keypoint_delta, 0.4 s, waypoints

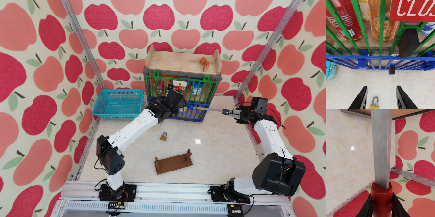R 452 662 494, 3 71 71, 11 -70 70, 27. L 38 587 495, 13 64 76, 99 -1 -16, 41. Camera 867, 0 78 62, 100 0 0

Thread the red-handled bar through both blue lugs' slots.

R500500500506481519500518482 L500500500504501499495501501
